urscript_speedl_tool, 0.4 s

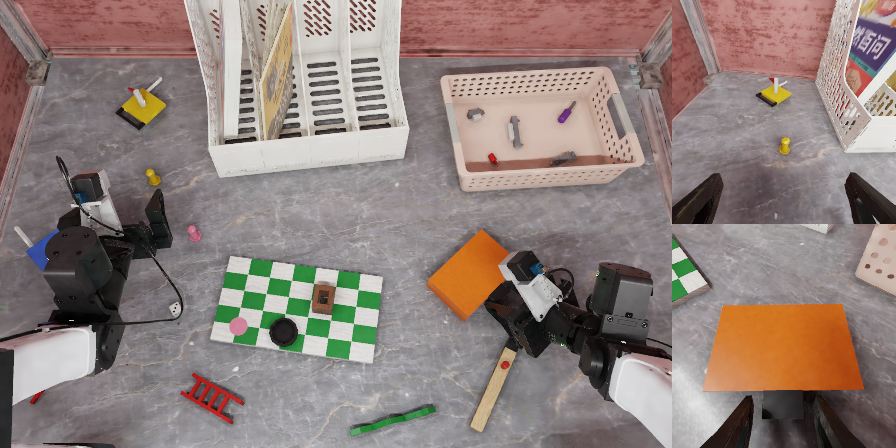R 246 816 254, -52 65 56, 74 0 68, 47. L -317 742 380, -6 32 95, 100 -5 8, 94. Camera 847, -1 91 42, 100 1 0

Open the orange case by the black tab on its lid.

speedl(in_tool([-0.001, 0.001, 0.001, -0.01, 0.00, 0.00]), a=5) # right
rq_move(254) # right
speedl(in_tool([0.000, 0.000, 0.000, 0.00, 0.00, 0.00]), a=5) # left
rq_move(0) # left
